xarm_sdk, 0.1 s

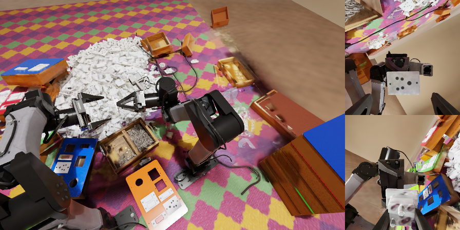R 308 -44 239, 35 93 8, 45 -10 -89, 33. L 317 17 244, -1 -95 -30, 87 -15 47, 82. Camera -108 3 707, 47 -32 -82, -55 -83 0
right.set_servo_cartesian([308.3, -44.0, 238.5, -85.1, -27.2, -23.0])
right.set_gripper_position(305)
left.set_servo_cartesian([317.4, 17.0, 244.1, 122.4, 56.4, 27.3])
left.set_gripper_position(758)

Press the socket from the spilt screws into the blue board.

right.set_servo_cartesian([308.4, -44.0, 240.9, -84.8, -27.7, -23.4])
right.set_gripper_position(158)
left.set_servo_cartesian([317.5, 17.0, 244.3, 122.4, 56.4, 27.3])
left.set_gripper_position(755)
